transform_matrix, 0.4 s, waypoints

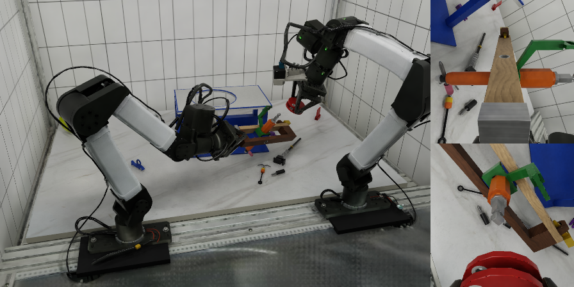R 184 -192 243, 27 32 -91, 96 -21 21, 54. L 175 -25 158, 49 -83 -26, -32 -45 83, 24. Camera -759 259 685, 85 -19 -49, -22 -98 0
right matrix: 0.126 0.955 0.268 0.184 0.923 -0.211 0.320 -0.192 0.363 0.207 -0.909 0.243; gripper: 0.054
left matrix: 0.813 -0.319 0.487 0.175 0.322 -0.451 -0.833 -0.025 0.485 0.834 -0.264 0.158; gripper: 0.024

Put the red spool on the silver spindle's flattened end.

right matrix: 0.079 0.949 0.305 0.182 0.883 -0.209 0.420 -0.169 0.462 0.236 -0.855 0.255; gripper: 0.013
left matrix: 0.814 -0.318 0.486 0.175 0.321 -0.452 -0.833 -0.025 0.485 0.833 -0.266 0.158; gripper: 0.000
